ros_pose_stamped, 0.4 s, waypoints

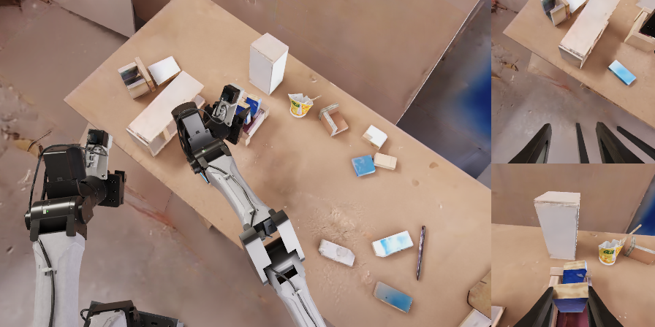R 555 86 111, 86 -37 -35, -38 -92 2, 36. L 288 310 204, 56 5 -83, 9 -100 0, 52. Camera 56 -29 1060, 35 7 -93, 20 -98 0
right_pose: {position: {x: 0.5555, y: 0.0864, z: 0.1114}, orientation: {x: 0.807, y: -0.155, z: 0.557, w: 0.120}}
right_gripper: {position: 0.0360}
left_pose: {position: {x: 0.2877, y: 0.3096, z: 0.2045}, orientation: {x: -0.955, y: -0.042, z: -0.293, w: 0.011}}
left_gripper: {position: 0.0521}

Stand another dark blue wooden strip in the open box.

right_pose: {position: {x: 0.5558, y: 0.0907, z: 0.0987}, orientation: {x: 0.803, y: -0.158, z: 0.563, w: 0.115}}
right_gripper: {position: 0.0249}
left_pose: {position: {x: 0.2877, y: 0.3096, z: 0.2046}, orientation: {x: -0.955, y: -0.042, z: -0.293, w: 0.011}}
left_gripper: {position: 0.0531}
